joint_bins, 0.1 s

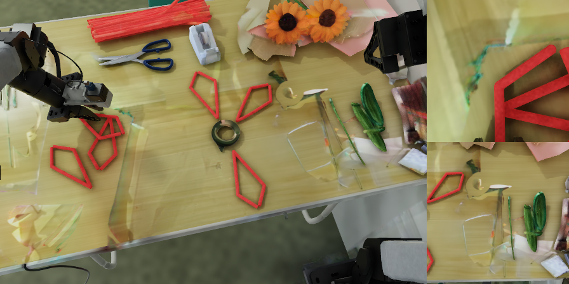R joints -13 78 99 -83 -5 -11, 280 -358 308, 47 -2 -88, 0 -100 1, 92. L joints -9 145 120 -66 35 105, 461 141 16, -10 -57 -82, -92 36 -14, 23. Camera -4 1 703, 44 -13 -89, -23 -97 3

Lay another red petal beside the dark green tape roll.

128 128 128 128 128 128 255 128 128 128 128 128 128 63
